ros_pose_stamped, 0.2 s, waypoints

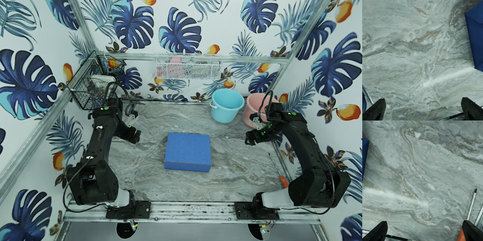R 288 -316 205, 23 6 -97, 25 -97 0, 93. L 291 325 209, 23 -9 -97, -34 -94 0, 93. Camera -135 84 854, 64 -2 -76, 0 -100 3
right_pose: {position: {x: 0.2882, y: -0.3156, z: 0.2054}, orientation: {x: -0.985, y: -0.126, z: -0.117, w: 0.017}}
right_gripper: {position: 0.0927}
left_pose: {position: {x: 0.2911, y: 0.3254, z: 0.2092}, orientation: {x: 0.977, y: -0.174, z: 0.123, w: 0.022}}
left_gripper: {position: 0.0925}

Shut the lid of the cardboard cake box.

finished: true
